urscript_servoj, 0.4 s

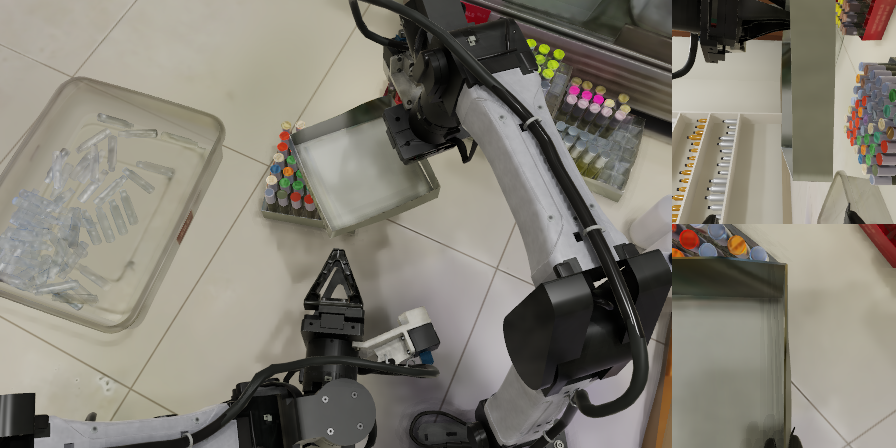R joints 14 102 102 -76 -1 -6, 366 -120 197, 22 9 -97, 34 -94 0, 4. L joints -83 68 24 32 -74 77, 194 -15 214, 99 -13 -5, -5 -4 -100, 56. Camera -19 0 845, 39 -2 -92, -4 -100 0
servoj([0.2436, 1.7858, 1.7775, -1.3306, -0.0195, -0.1005]) # right
rq_move(243) # right
servoj([-1.4418, 1.1785, 0.4155, 0.5584, -1.2952, 1.3354]) # left
rq_move(99) # left

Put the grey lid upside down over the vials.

rq_move(250) # right
servoj([-1.4082, 1.2490, 0.3813, 0.6185, -1.2965, 1.3252]) # left
